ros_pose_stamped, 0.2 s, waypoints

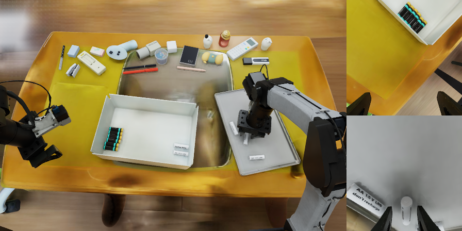R 336 -253 21, -13 4 -99, -31 -95 0, 36. L 292 348 164, 15 -24 -96, -84 -54 0, 91. Camera 36 21 818, 44 -3 -90, -6 -100 0
right_pose: {position: {x: 0.3362, y: -0.2528, z: 0.0211}, orientation: {x: -0.985, y: 0.158, z: 0.068, w: 0.011}}
right_gripper: {position: 0.0356}
left_pose: {position: {x: 0.2915, y: 0.3478, z: 0.1640}, orientation: {x: 0.868, y: -0.475, z: 0.127, w: 0.071}}
left_gripper: {position: 0.0912}

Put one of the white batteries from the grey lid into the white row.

right_pose: {position: {x: 0.3358, y: -0.2558, z: 0.0166}, orientation: {x: -0.986, y: 0.154, z: 0.069, w: 0.011}}
right_gripper: {position: 0.0358}
left_pose: {position: {x: 0.2916, y: 0.3477, z: 0.1640}, orientation: {x: 0.867, y: -0.476, z: 0.128, w: 0.071}}
left_gripper: {position: 0.0920}
